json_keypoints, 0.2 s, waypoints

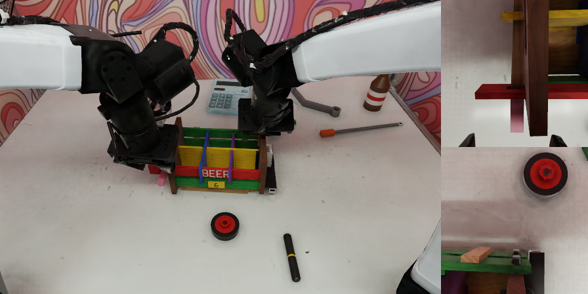R 351 -110 99, 49 -3 -87, -6 -100 0, 10. L 240 95 112, 25 -3 -97, -14 -99 -1, 53. Camera -127 -34 495, 74 2 -68, 0 -100 -3
{"right": {"points": [291.4, -106.5, 203.8, 351.4, -95.2, 99.4, 349.7, -125.1, 99.5]}, "left": {"points": [210.3, 98.5, 228.6, 235.0, 59.4, 112.0, 245.2, 131.3, 112.7]}}

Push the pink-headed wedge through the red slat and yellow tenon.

{"right": {"points": [291.4, -106.5, 203.8, 351.1, -100.2, 99.4, 350.0, -120.1, 99.5]}, "left": {"points": [216.9, 105.8, 251.9, 244.8, 88.3, 135.4, 248.9, 119.0, 135.9]}}
